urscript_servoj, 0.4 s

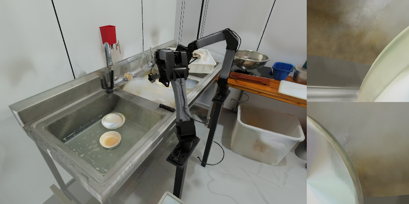R joints 9 88 65 -47 -13 30, 326 -213 178, 26 28 -92, -27 -90 -35, 4. L joints -42 127 117 -70 18 -66, 317 -39 179, -9 -32 -94, 40 -88 26, 6. Camera -193 848 707, 48 -68 -55, -82 -58 0
servoj([0.1651, 1.5444, 1.1276, -0.8206, -0.2221, 0.5177]) # right
rq_move(245) # right
servoj([-0.7302, 2.2125, 2.0339, -1.2225, 0.3184, -1.1596]) # left
rq_move(240) # left

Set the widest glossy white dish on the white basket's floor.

servoj([0.1624, 1.5707, 1.1411, -0.8283, -0.2228, 0.5337]) # right
rq_move(255) # right
servoj([-0.7291, 2.2147, 2.0415, -1.2204, 0.3263, -1.1455]) # left
rq_move(255) # left
